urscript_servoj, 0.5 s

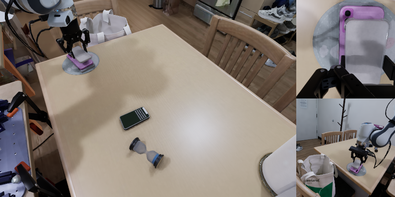R joints 41 22 -4 -132 3 153 111, 415 311 53, -2 -1 -100, 97 24 -2, 63. Camera 372 -423 533, 31 55 -78, 87 -49 -1
servoj([0.7182, 0.3843, -0.0688, -2.3032, 0.0524, 2.6739, 1.9404])
rq_move(73)

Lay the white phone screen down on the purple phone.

servoj([0.7395, 0.3581, -0.0694, -2.3273, 0.0499, 2.6865, 1.9775])
rq_move(189)
